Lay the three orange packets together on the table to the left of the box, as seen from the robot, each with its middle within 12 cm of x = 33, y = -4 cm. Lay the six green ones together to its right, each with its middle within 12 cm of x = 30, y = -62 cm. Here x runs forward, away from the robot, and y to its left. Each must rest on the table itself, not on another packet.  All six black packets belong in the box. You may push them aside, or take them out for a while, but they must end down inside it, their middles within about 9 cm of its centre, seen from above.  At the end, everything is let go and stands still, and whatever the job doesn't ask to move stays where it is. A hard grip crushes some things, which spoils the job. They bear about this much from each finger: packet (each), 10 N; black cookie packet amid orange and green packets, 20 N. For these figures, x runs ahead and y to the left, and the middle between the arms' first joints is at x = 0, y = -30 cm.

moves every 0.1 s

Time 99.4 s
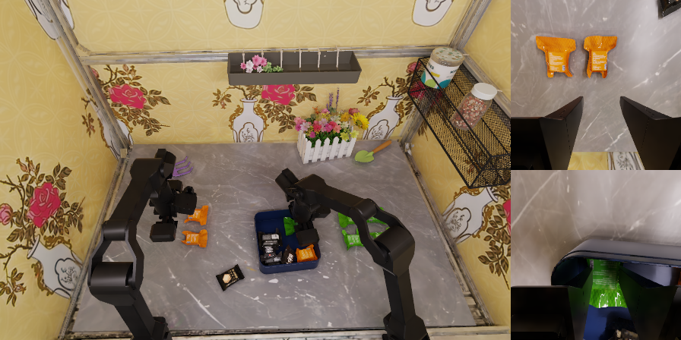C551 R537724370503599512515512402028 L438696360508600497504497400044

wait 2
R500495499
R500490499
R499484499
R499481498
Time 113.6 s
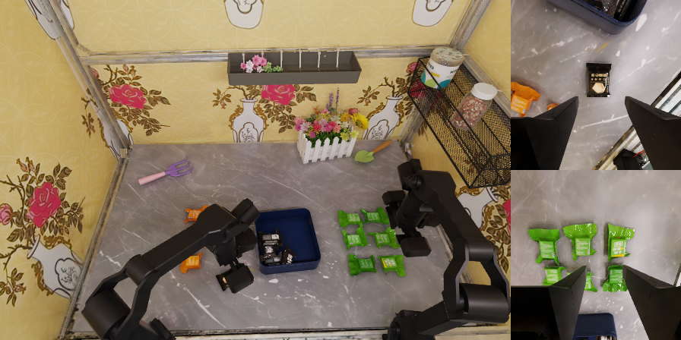C551 R601697345505600500501500400044 L479703329509600502551497414056

hold
hold
L500514500
L501528500
L501539499
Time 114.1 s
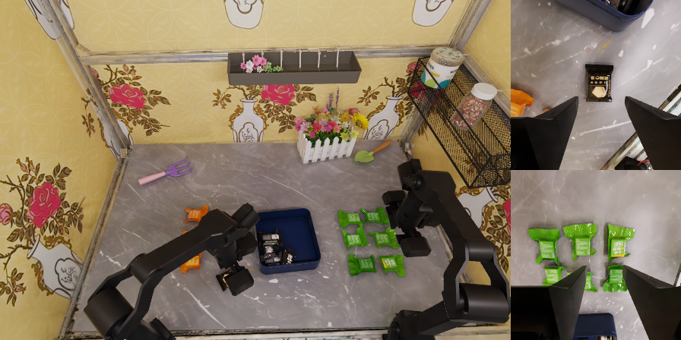C551 R601697345505600500501500400044 L479710329509600502551498414056

L500543500
L500533500
L500521500
L500514500
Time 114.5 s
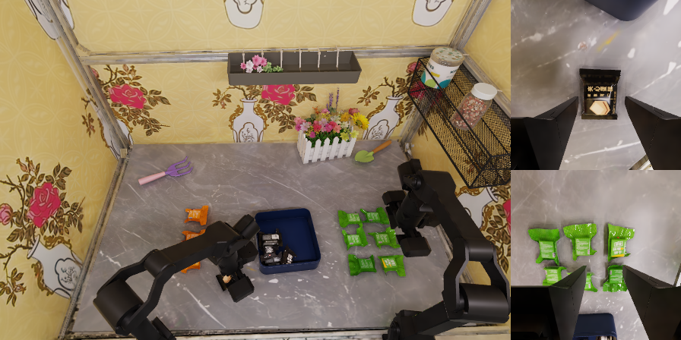C551 R601697345505600500501500400044 L479721329509600502551497414056

L500514499
L500508500
L500503500
hold
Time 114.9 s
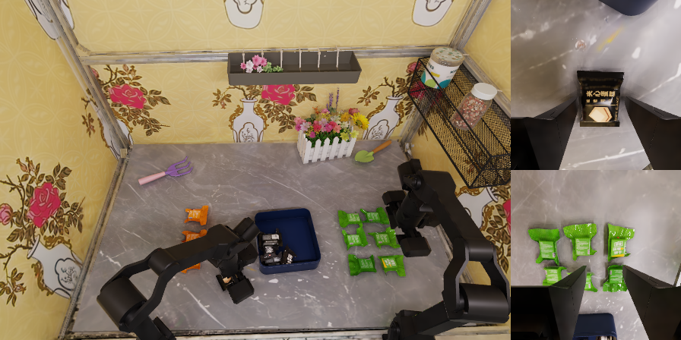C551 R601697345505600500501500400044 L479724329509600502551498414056

hold
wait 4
L501500500500500500487
L500500499500500500487
hold
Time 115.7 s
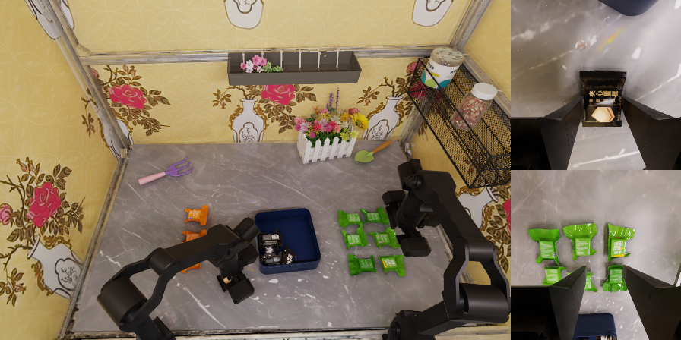C551 R601697345505600500501500400044 L479724329508600502551498414045

hold
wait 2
L500495500
L500490500
L500483500
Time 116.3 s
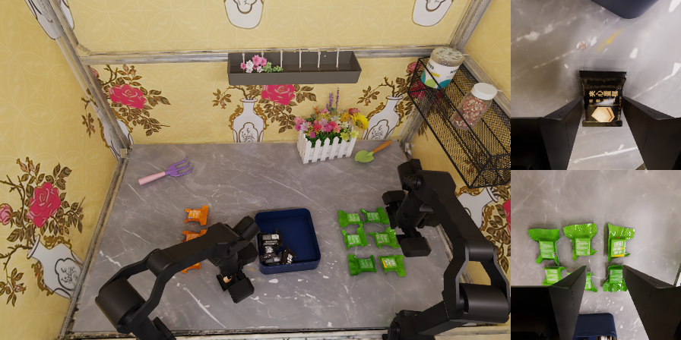C551 R601697345505600500501500400044 L479722329508600502551497414045

L500480500
L500470500
L501461501
L501461501
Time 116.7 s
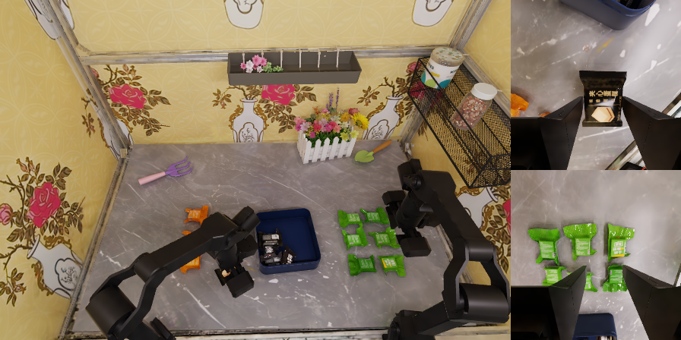C551 R601697345505600500501500400044 L479709329508600502551497414045

L501466500
L500481500
L500493500
hold
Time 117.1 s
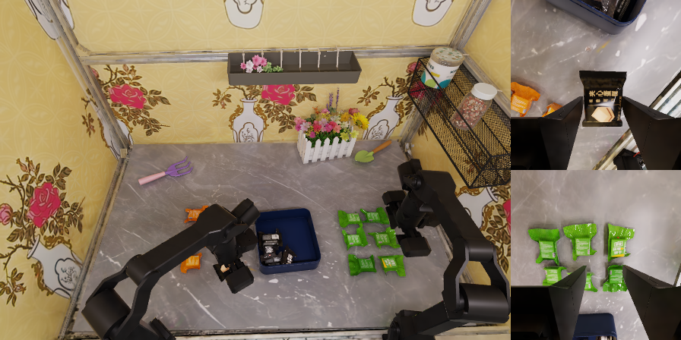C551 R601697345505600500501500400044 L479703329508600502551497414045

hold
L511499508500501500500
L523498515501502499500
L538498525502504498500
L548497531502504498500
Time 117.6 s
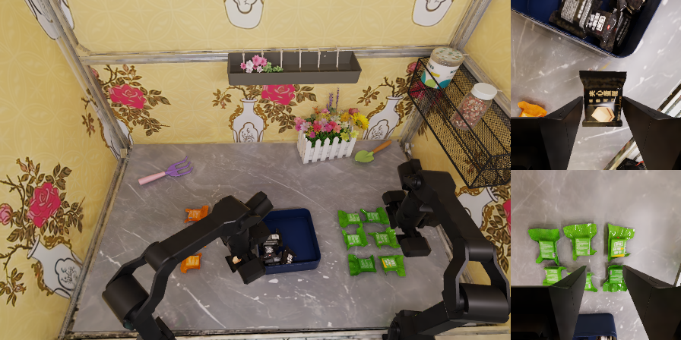C551 R601697345505600500501500400044 L490702337510599503548498412045

L553496535502505498500
L553497535502505498500
L553497535502505498500
L553497534502505498500
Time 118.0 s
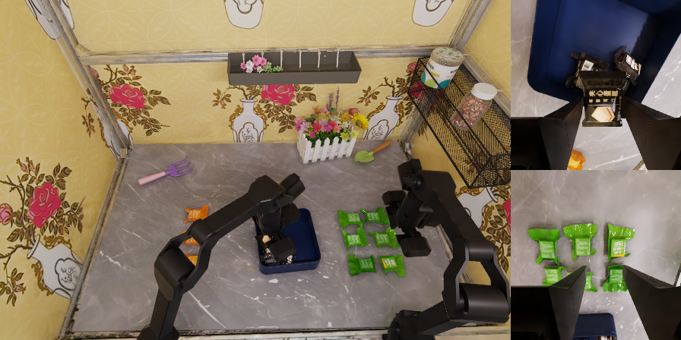C551 R601697345505600500501500400044 L511701351512599505543499410045

L553499535504505496500
L553503534506505494500
L539525525504505496500
L525544516501504499500
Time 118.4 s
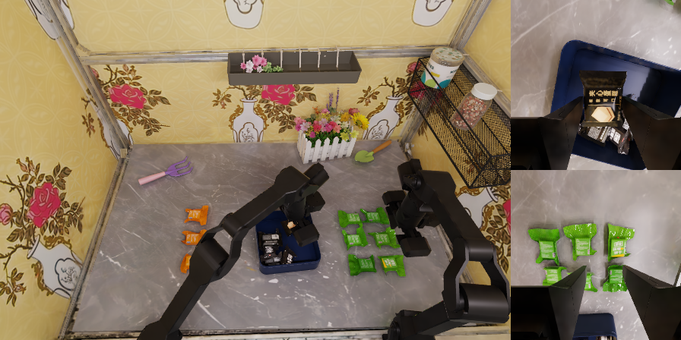C551 R601697345505600500501500400044 L529708363518598509537502407045

L511548506498502502500
L503538502497500503500
L500524500
L500517500
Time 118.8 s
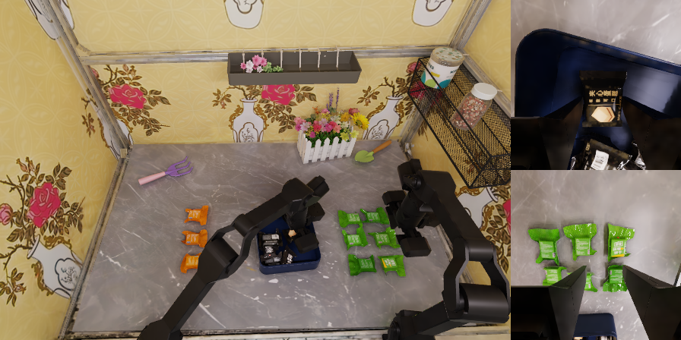C551 R601697345505600500501500400044 L530722364515599506536500407045

L500509500
L500503500
hold
hold
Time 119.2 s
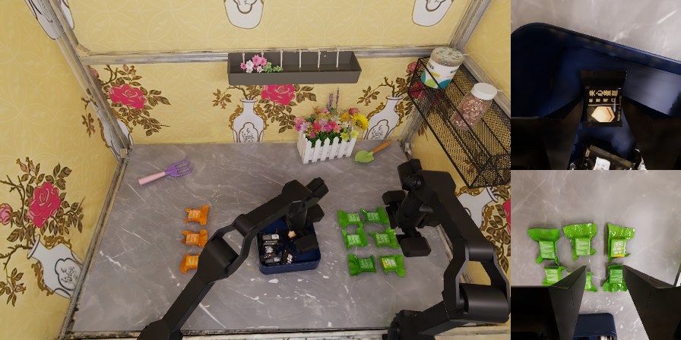C551 R601697345505600500501500400044 L530723364515599506536500407045

hold
hold
L500499499500501500511
L500498500500500500511
L500498500500500500507
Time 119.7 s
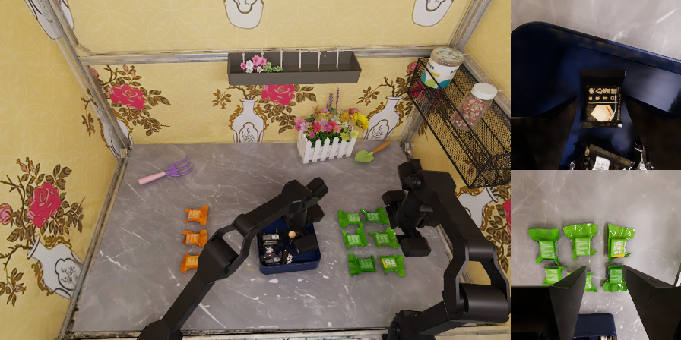C551 R601697345505600500501500400044 L530723364515599506536500407057

hold
hold
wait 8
L501484500502500499500
L501468500503500497500
